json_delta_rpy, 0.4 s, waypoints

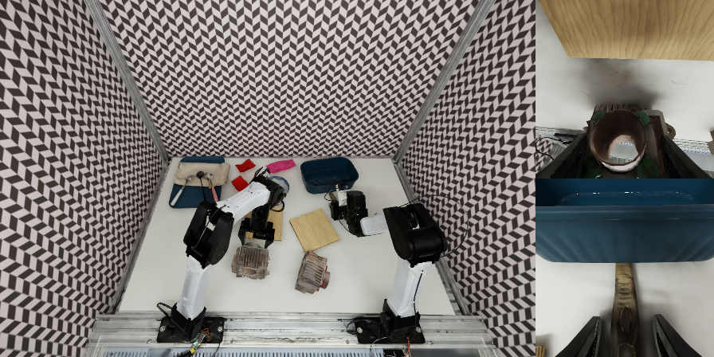R 462 -226 13, 77 14 -62, 18 -98 0, 47. L 252 115 75, -37 17 -91, -14 -98 -12, 75. Camera -115 61 899, 63 1 -78, 0 -100 -1

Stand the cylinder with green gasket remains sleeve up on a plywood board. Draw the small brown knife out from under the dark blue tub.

{"right": {"position": {"x": 0.4, "y": 1.3, "z": -12.8}, "rotation": {"roll": -0.5, "pitch": 1.0, "yaw": -0.3}, "grip": 0.09}, "left": {"position": {"x": -3.5, "y": 5.3, "z": -20.7}, "rotation": {"roll": -0.4, "pitch": 2.8, "yaw": 0.2}, "grip": 0.73}}
